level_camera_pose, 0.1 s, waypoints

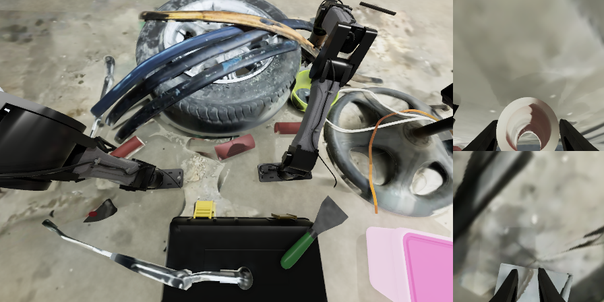R 412 551 636, 24 95 22, 60 3 -80, 24. L -382 539 147, 24 94 25, -68 -2 73, 67. Camera 568, 4 95 30, 100 -4 0
R603638409524595522560503420024 L404635287524594525432498573067

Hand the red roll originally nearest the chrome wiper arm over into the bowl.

R603638407524596516560499420000 L404631287524594525431499572035
